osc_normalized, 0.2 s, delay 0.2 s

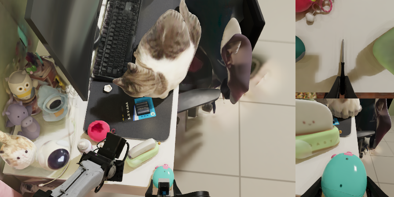R 154 -54 14, 94 -11 -32, -12 -99 0, 69. L 214 115 21, 20 -4 -98, -22 -98 -1, 9. Camera -115 27 1219, 43 -5 -90, -11 -99 0

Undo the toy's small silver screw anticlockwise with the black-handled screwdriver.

[0.000, 0.000, 0.000, 0.000, 0.000, 0.000, -0.33, 0.000, -0.003, 0.000, 0.000, 0.000, 0.000, 0.82]
